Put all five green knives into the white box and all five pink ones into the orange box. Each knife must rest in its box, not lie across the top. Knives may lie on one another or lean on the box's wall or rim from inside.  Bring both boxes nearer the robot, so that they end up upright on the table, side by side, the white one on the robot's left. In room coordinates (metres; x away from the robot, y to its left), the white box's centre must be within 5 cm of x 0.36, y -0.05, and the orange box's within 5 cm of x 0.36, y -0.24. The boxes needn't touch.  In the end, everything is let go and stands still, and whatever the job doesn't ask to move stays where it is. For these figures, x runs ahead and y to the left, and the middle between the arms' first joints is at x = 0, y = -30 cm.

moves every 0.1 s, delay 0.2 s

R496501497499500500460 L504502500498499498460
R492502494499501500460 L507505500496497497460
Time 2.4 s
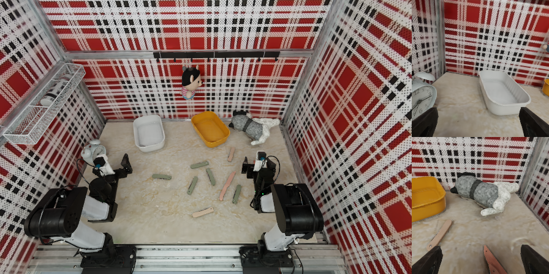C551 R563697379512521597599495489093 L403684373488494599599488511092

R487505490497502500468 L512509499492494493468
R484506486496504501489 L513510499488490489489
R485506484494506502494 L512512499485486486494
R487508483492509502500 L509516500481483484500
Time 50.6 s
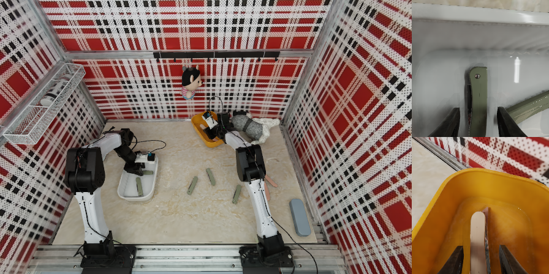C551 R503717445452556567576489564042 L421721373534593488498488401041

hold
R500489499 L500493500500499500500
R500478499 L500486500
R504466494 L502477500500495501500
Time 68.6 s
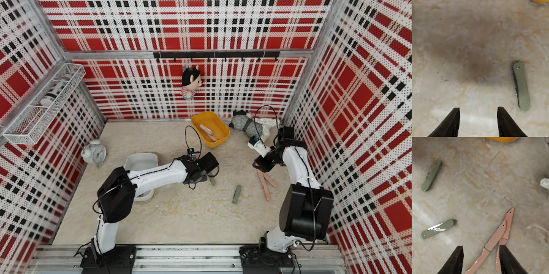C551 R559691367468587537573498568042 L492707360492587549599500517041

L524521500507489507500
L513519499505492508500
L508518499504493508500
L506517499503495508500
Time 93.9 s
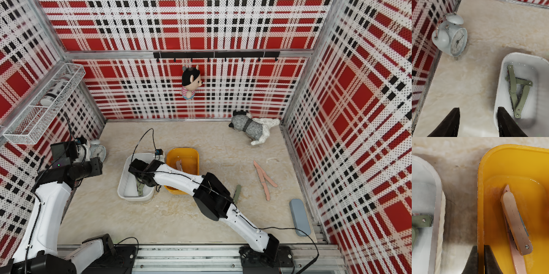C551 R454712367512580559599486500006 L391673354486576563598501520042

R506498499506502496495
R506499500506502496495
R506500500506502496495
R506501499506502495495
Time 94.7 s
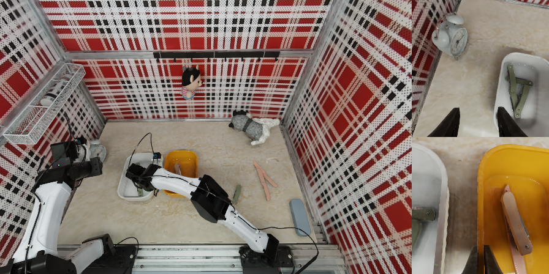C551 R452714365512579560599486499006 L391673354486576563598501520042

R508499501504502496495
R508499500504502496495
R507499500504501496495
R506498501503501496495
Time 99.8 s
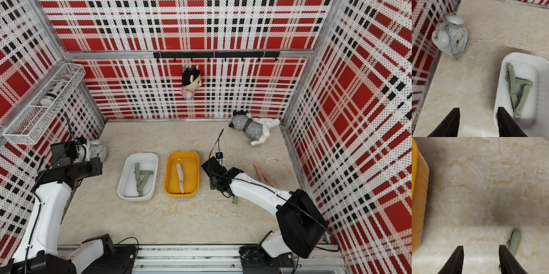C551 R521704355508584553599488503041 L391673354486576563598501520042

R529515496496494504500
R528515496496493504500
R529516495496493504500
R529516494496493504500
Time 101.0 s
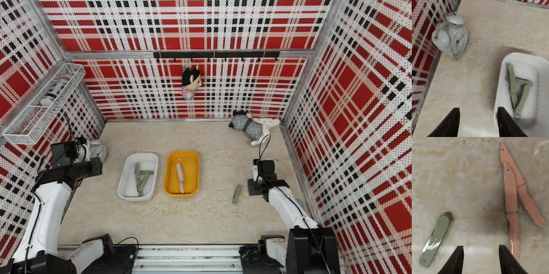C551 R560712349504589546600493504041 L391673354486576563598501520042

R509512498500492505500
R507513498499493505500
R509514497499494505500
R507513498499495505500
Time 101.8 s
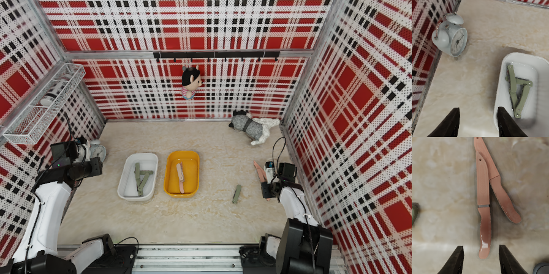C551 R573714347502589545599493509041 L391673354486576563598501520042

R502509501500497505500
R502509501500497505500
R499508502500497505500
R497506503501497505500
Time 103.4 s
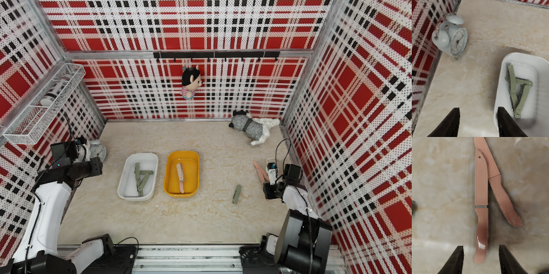C551 R575717347496589546599498512041 L391673354486576563598501520042

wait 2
R500508502
R499514506
R500513506
R501511509
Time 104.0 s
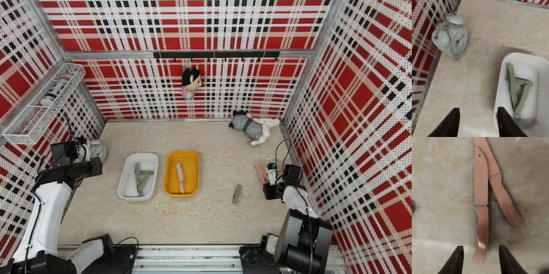C551 R575718347496589545599499512041 L391673354486576563598501520042

R501508512
R500509512
R500509510
R501507509
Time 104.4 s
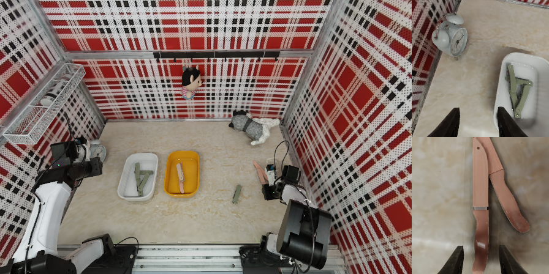C551 R575722348495590544599499512041 L391673354486576563598501520042

R501504507
R501505506
R500506506
R501507507
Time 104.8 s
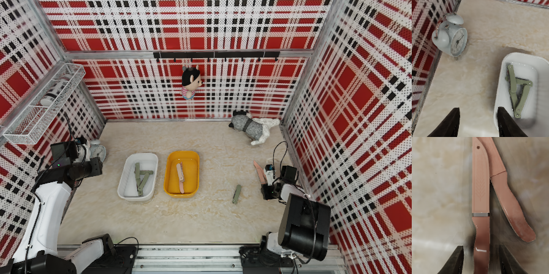C551 R575725350495589545599499513041 L391673354486576563598501520042

R501505506
R501502505
R501500504
R501500503
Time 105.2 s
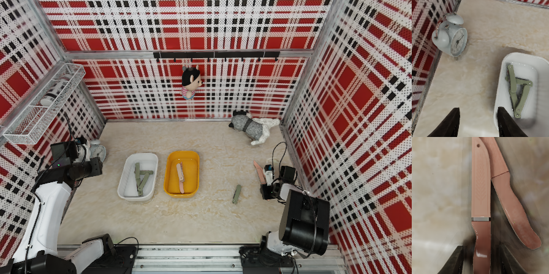C551 R575727351495589545599500513041 L391673354486576563598501520042

R501500502
hold
hold
hold
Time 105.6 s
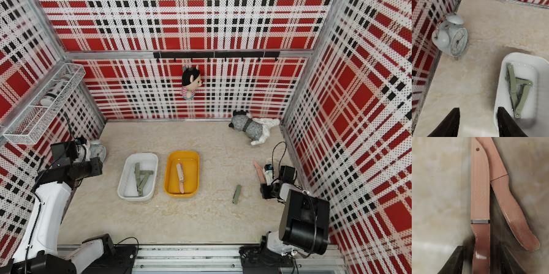C551 R575727352495589545599499512041 L391673354486576563598501520042

hold
hold
hold
hold
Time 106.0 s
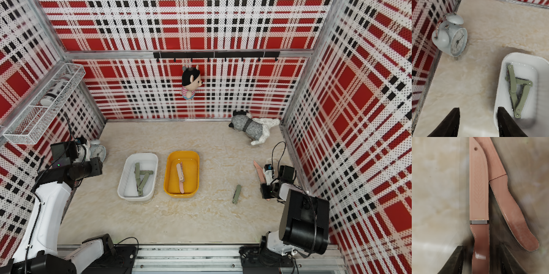C551 R575727352497589545599498511041 L391673354486576563598501520042

R500500500500500500468
R500500500500500500468
R500500500500500500482
R500500500500500500489
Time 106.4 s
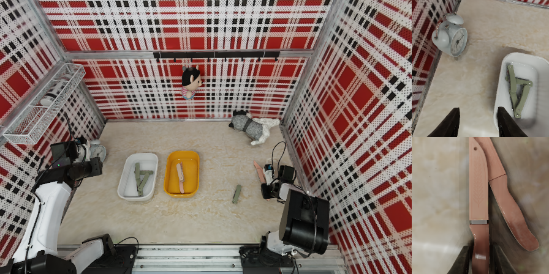C551 R575727352497589545599498511027 L391673354486576563598501520042

R500500500500500500489
R500500500500500500489
R500490500
R500479500
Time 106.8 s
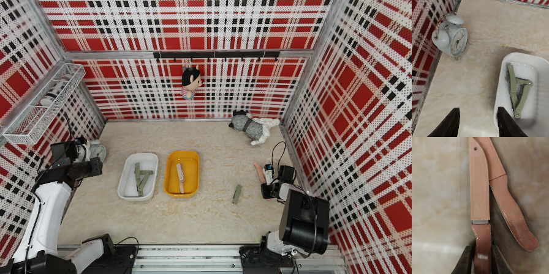C551 R575727352497589545599498511022 L391673354486576563598501520042

R499467500
R498457502
R491457502
R483461499498500500490
R473472497496501500490
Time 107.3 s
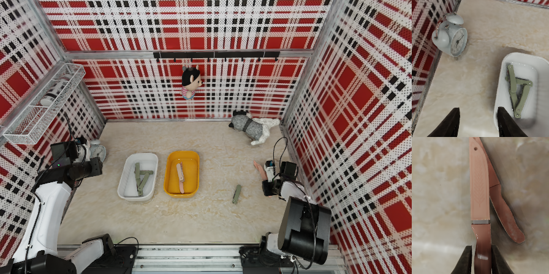C551 R575720352497589546599497511022 L391673354486576563598501520042

R469478497496502499490
R467484498497504499490
R469486500498506498490
R470485503499507498490
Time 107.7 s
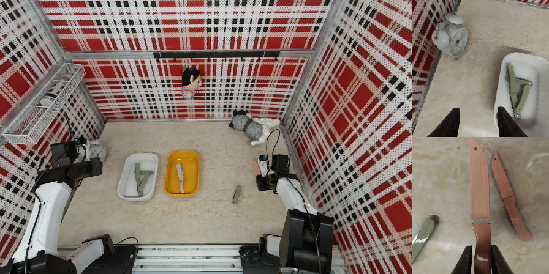C551 R565711354496590544599497515022 L391673354486576563598501520042

R471483505500508498490
R471483506500508498490
R471486506500508497490
R471489506499508497490
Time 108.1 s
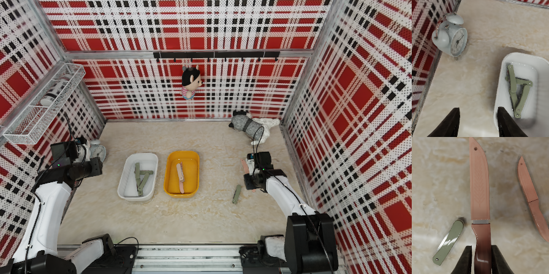C551 R552708354497591542599496516022 L391673354486576563598501520042

R472489505498508497490
R472487506499509496490
R471487507499508496490
R471487506499508496490
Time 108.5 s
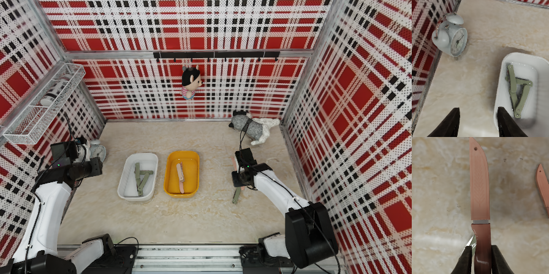C551 R541707355500592540599494514022 L391673354486576563598501520042

R472488505499508496490
R473488505499508496490
R472488504498508495490
R472488505498508495490
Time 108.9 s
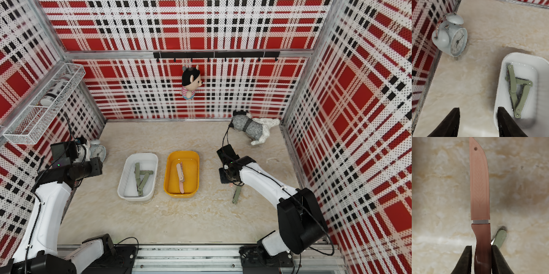C551 R529704357503592539599492512022 L391673354486576563598501520042

R472489504498507495490
R473489503498507495490
R474489502498507494490
R474489503498506494490
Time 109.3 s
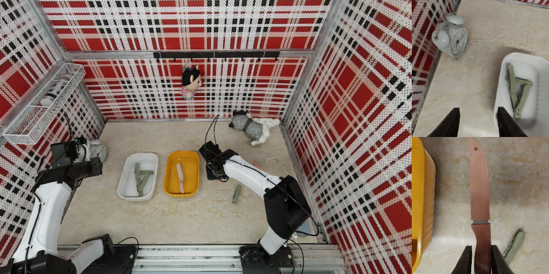C551 R514701360507593536599490508022 L391673354486576563598501520042

R474489502498506494490
R475490502498506494490
R475490502498505494490
R475490501498505493490
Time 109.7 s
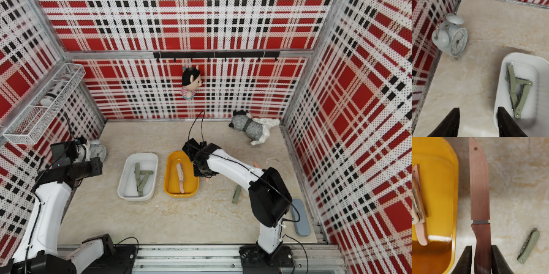C551 R502699362509593534599488506022 L391673354486576563598501520042

R476490501498505493490
R476493501498504493490
R477496500498504493490
R483508499498504493490
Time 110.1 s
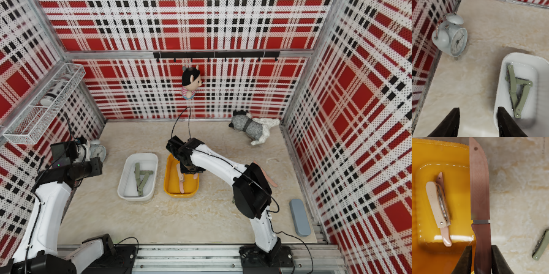C551 R489697364511594533599487504022 L391673354486576563598501520042

R488517499498504492490
R498528498498503492490
R503530500499503493490
R507522501501502495490
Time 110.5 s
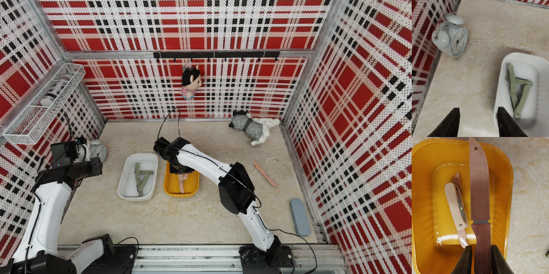C551 R479701364514594530599484502022 L391673354486576563598501520042

R506520503502502497490
R505519504502501497490
R504518504502501497490
R504516505502501497490
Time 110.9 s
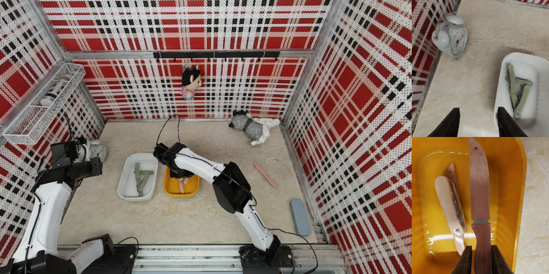C551 R480709363517594528598482501022 L391673354486576563598501520042

R505514504502501497490
R506513503502501497490
R506512503502501496490
R506511503502501496490
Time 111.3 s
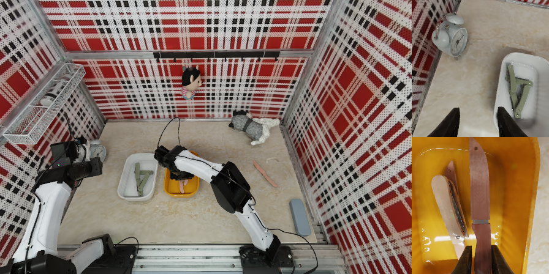C551 R479713363517594528598482501022 L391673354486576563598501520042

R506510503501501496490
R507511502501500496490
R507509502501500496490
R508507501501500496490
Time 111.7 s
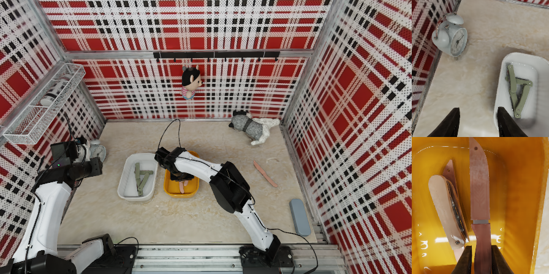C551 R479715363517594529598483500022 L391673354486576563598501520042

R507504502501500496490
R507503502501500496490
R507502502501500496490
R507502502501500496490
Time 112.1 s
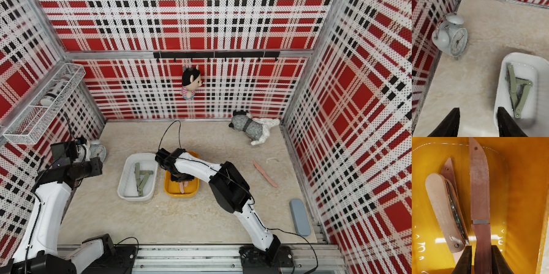C551 R479717363517594529598483500022 L391673354486576563598501520042

R507503501500500496490
R506503500500500497490
R505502499
R504501499
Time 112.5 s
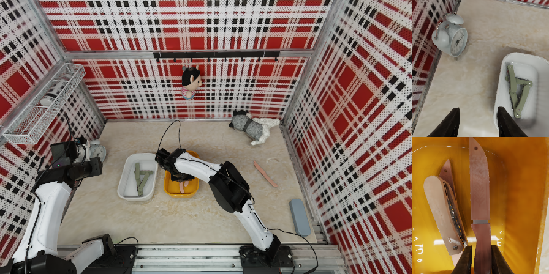C551 R480717364518594530598481500022 L391673354486576563598501520042

R503499500
R502499500
hold
hold
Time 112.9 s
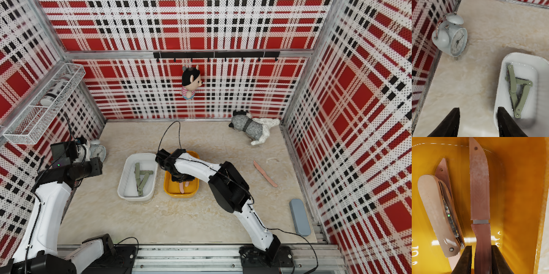C551 R481717364519593530598480500022 L391673354486576563598501520042

hold
hold
R499499500500500500522 L509498499
R499499500500500500522 L518495498
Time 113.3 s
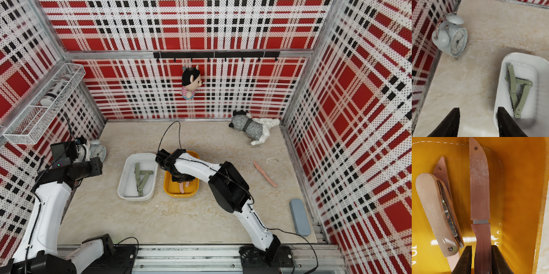C551 R481717364520593530598479500022 L391673354486576563598501520042

R499492500500500500516 L529497497500501500500
R499485501 L534499495
R500475501 L534502494501499501500
R501468502501499502500 L532507493
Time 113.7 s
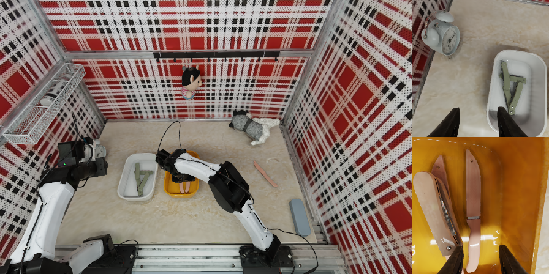C551 R481717363520593529598479500042 L397674354489577562599501517042

R505465501 L530514492498497501500
R508461500500497502500 L529515492498497501500
R513457502501497503500 L529515493498497501500
R517454503502497505500 L529515493498498501500
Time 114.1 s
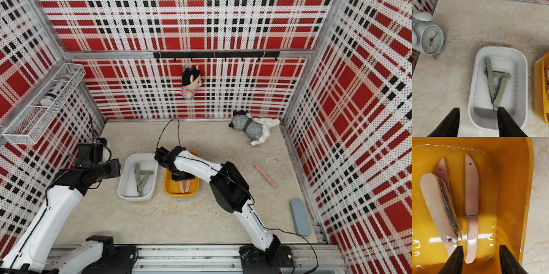C551 R481713363522593528597477501042 L410674353492576564599501512042

R522459503502496506500 L529517494498499501500
R526467501501496505500 L529518494497499502500
R528479500500494505500 L530518495497499502500
R525486502500494506500 L530516497498500502500
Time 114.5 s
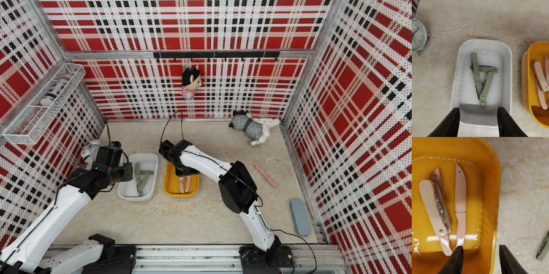C551 R488703364521593530597477504042 L423678351495578563600501507042

R524491502501493507500 L529515497499500502500
R520491504502493509500 L530513497500500502500
R519492505503492509500 L531513498500500501500
R517493506503492510500 L532512499500500501500
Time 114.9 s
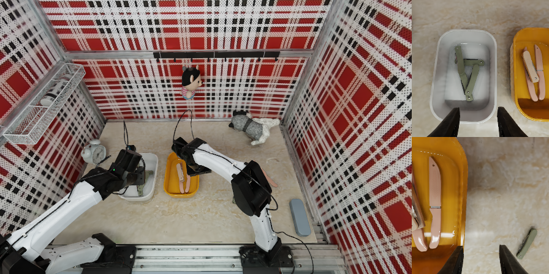C551 R499702363521594528597476507042 L434682349497580560600502502042

R517494507503492510500 L532511500500500501500
R517495507503491510500 L534508500501501500500
R517495507504491510500 L535505501502501500500
R516495507504491509500 L535504502502502500500
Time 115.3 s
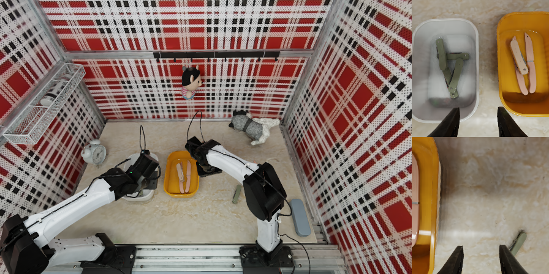C551 R510704363517595527597479513042 L446688347499583556600504496042

R516495507504491509500 L536505502502502500500
R516495508504491509500 L535506501502502500500
R517496508504491509500 L536507500502502500500
R517495508504491509500 L536507500502502500500
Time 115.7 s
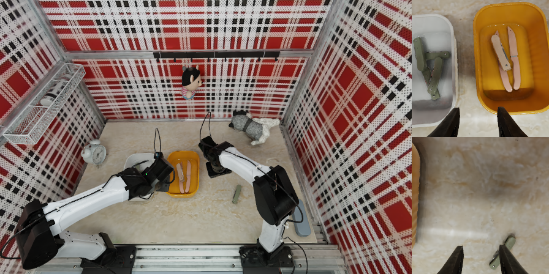C551 R520706364513595527596481519042 L458692346502583555600504491042

R517495508505490509500 L537507501501502500500
R516495508505490509500 L537507501501502500500
R517495507505490509500 L537507500501503500500
R516495508505490509500 L536508499501503501500
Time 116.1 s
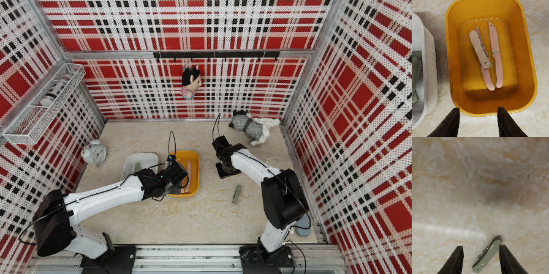C551 R529708364510596527596484524042 L470695344505584554599503486042

R517496508505490509500 L536509498501504501500
R516496508505490509500 L537510498500504501500
R516496508505490508500 L537510498500504501500
R516496509506489508500 L537511497500504501500
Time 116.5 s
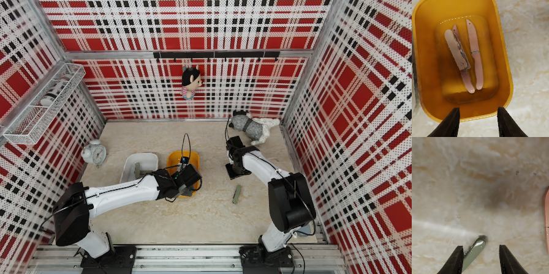C551 R538710364506596526595486528042 L481698344507585552598503481042

R517495509506489508500 L538511496499504501500
R518496509506489508500 L538512495499504501500
R517495509506489508500 L537513494498505501500
R516495508506489508500 L536514493498505501500
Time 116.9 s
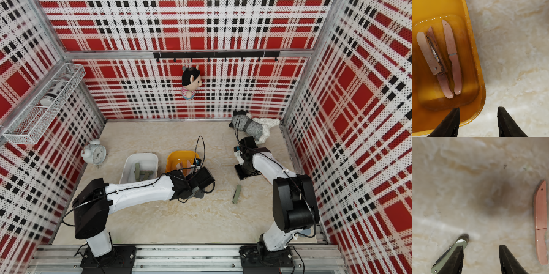C551 R547712364502597525594490533042 L493701343510585551597503476042

R517497508506489508500 L536515492497505502500
R517498508506489508500 L537515492497505502500
R518500508505489507500 L536516491497505502500
R517502507505489507500 L534517490497505503500
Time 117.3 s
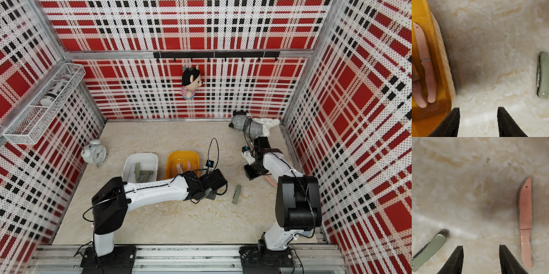C551 R557713365497597526592492538042 L505704343513586550596502471042

R517504507504490507500 L533518490497505504500
R518503509504491506500 L533519490497505504500
R519502510505491506500 L533519489497504504500
R518499513506492506500 L530519489498503504500
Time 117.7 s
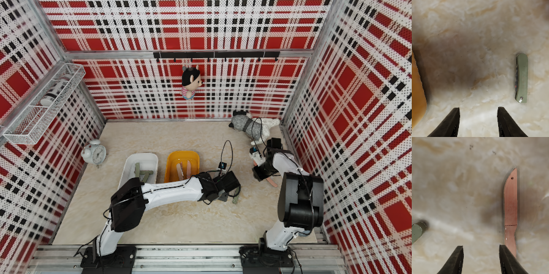C551 R567715364493596525590495544042 L520707342517586548594500466042

R511495514507493505500 L520516490498502504500
R507493514507494505500 L514516490498502505500
R504493513507494505500 L511515491498501505500
R505494513506496505500 L512514492498501504500
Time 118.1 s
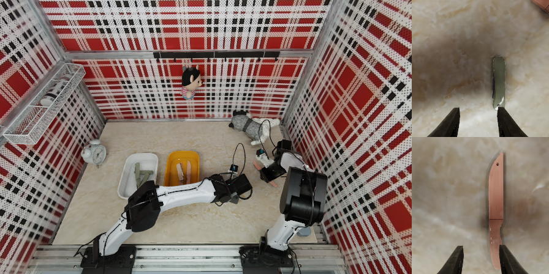C551 R575718364491597524588497547042 L530710341519586547593500463042

R505495512506497505500 L511515491498501504500
R502494512506497505500 L506514490498501505500
R500494511506497505500 L505514491498500505500
R500493512506497505500 L504514491498500505500
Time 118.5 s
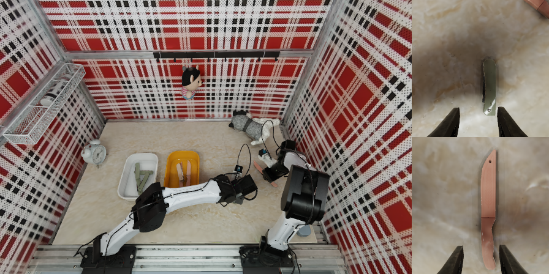C551 R578719365490596525587497549042 L535712340520587546592499462042

R500493512506498505500 L505514492499500504500
R501493512505498505500 L504514491499500504500
R500493511505498505500 L504514491499501504500
R498493511505498505500 L502513492499500504500
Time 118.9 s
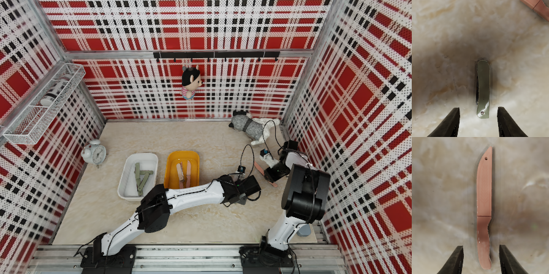C551 R580719365489596525587497550042 L538712340520587546592499462042

R496493509505498505500 L500512493499500504500
R494493508505498505500 L498511493499500504500
R494493508505499505500 L497511493499500504500
R495493508504499505500 L497511493499500504500
